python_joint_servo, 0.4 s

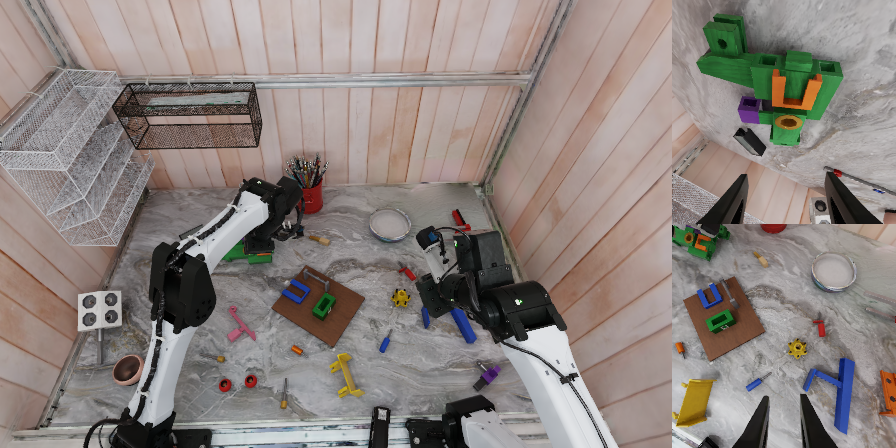R joints 12 50 64 -60 -8 -11, 233 -236 240, 58 28 -76, 44 -90 0, 20. L joints -29 134 128 -81 -32 47, 449 159 106, 27 44 -86, -92 -15 -36, 55. Camera -115 -55 858, 63 -1 -77, -3 -100 -1
right.servo_j([0.206, 0.869, 1.118, -1.053, -0.148, -0.200])
right.gripper.move(0.020)
left.servo_j([-0.512, 2.332, 2.241, -1.405, -0.550, 0.815])
left.gripper.move(0.055)

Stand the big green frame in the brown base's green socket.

right.servo_j([0.207, 0.861, 1.101, -1.025, -0.173, -0.226])
left.servo_j([-0.490, 2.391, 2.207, -1.323, -0.574, 0.933])
left.gripper.move(0.056)
